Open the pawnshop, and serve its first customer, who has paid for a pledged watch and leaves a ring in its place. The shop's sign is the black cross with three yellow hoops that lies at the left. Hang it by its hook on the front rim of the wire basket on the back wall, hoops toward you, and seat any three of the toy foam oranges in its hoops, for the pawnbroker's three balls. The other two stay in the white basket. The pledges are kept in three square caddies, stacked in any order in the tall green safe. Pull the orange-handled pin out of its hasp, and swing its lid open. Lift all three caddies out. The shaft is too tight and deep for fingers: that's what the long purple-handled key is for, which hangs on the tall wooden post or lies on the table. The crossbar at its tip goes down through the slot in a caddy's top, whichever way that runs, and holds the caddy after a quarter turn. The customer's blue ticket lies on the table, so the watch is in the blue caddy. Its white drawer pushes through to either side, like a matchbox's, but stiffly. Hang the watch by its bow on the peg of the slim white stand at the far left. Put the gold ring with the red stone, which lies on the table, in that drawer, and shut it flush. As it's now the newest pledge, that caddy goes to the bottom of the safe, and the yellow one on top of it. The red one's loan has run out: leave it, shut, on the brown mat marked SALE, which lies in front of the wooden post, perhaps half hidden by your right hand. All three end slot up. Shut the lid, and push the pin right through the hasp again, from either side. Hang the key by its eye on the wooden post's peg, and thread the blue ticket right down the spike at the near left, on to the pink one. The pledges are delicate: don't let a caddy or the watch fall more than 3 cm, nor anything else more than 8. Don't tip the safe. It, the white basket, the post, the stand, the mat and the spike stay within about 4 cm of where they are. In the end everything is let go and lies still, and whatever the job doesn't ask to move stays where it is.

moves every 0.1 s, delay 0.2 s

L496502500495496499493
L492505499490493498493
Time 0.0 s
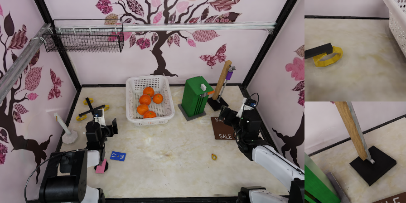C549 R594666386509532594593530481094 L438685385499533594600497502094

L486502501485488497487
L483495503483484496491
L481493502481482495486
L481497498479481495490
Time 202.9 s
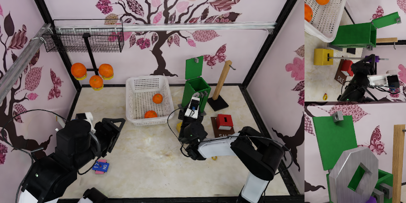C549 R547650386531484594595503469024 L472623335547542578539411524060

R495498500
R497498500
R498498500
R498498500
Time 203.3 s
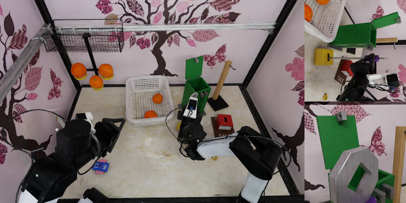C549 R545650386530484594595500469024 L472623335547542578539411524060

R499498500
R499498500
R499498500
R499498500
hold
R499498500
R499498500
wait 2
R497499501
R496499501
R496499501
R498501501
hold
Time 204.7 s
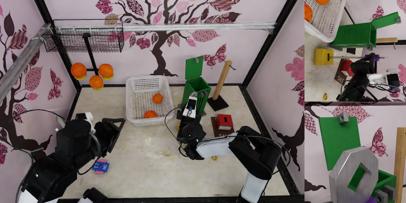C549 R544649386530483594595500470024 L472623335547542578539411524060

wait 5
R502493499501500501490
R503487497502500503490
R503488497502500503490
R503488497502500503490
R503488497502500502490
R503488497502500502490
R503488497502500503490
R503490498
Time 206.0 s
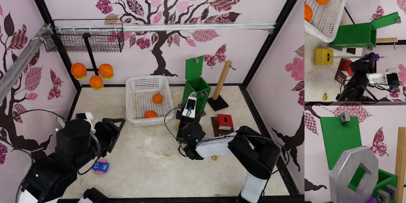C549 R544649386530483594595500470024 L472623335547542578539411524060

R502493498
hold
hold
R499503500
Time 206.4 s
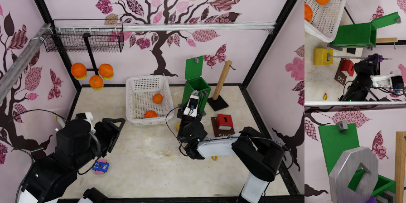C549 R545646386530482594595504470024 L472623335547542578539411524060

R499503500
R500503500
R500503501
R500503500
R500503500
R500502501
R500502500
R501497499500500500490
R503491497501500502490
R501479500500500499490
R499467502498499497490
R496454506498493497490
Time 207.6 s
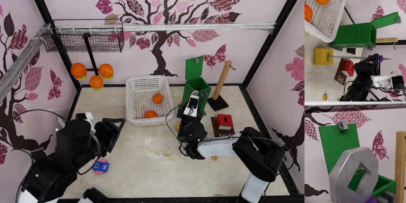C549 R545645385530483594595503470024 L472623335547542578539411524060

R495449509497486496490
R496453510498479496490
R497462513497476496490
R496471514497473496490
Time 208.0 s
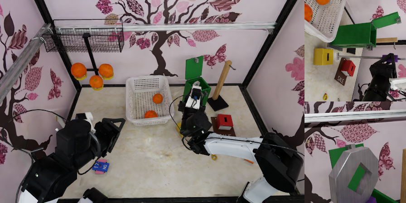C549 R544627386520482596598504480024 L472623335547542578539411524060

R492475513497471496490
R491475511497470496490
R491471508498469498490
R492467506499469499490
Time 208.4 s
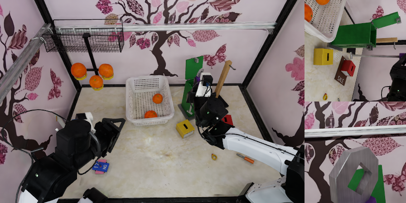C549 R546617390497483598600501504024 L472623335547542578539411524060

R492465504500468500490
R492464503500468500490
R492464502500468500490
R494464502501469500490
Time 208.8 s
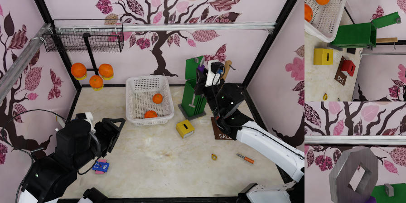C549 R547607394470484594595501530024 L472623335547542578539411524060

R494467504501469499490
R498479517500469499490
R501490527499468498490
R505500534499470498490
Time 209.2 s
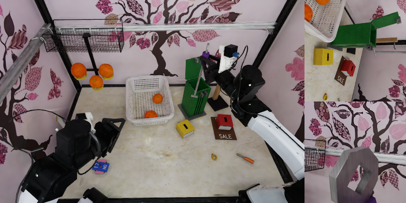C549 R548593396446481582583500555024 L472623335547542578539411524060

R507503535499470498490
R504501523501476499490
R507494521503477500490
R510491522504478500490
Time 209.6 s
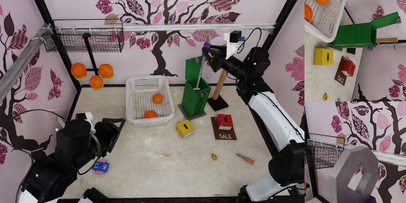C549 R552595410427485566567504575024 L472623335547542578539411524060

R512488522505481500490
R516506525504484500490
R515521525503485499490
R512533520504490499490
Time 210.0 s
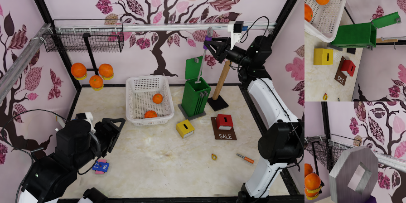C549 R554592417415484550550502586024 L472623335547542578539411524060

R511541515505495500490
R508535507505498500490
R507535504506500500490
R508539505505502500490
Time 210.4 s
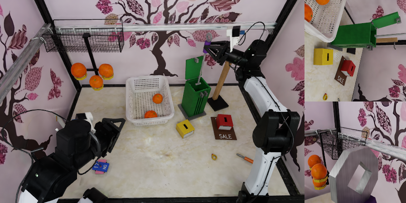C549 R556604422410484541541502591024 L472623335547542578539411524060

R508542507503503500490
R509544507503503500490
R509543507504503501490
R509543507504503501490
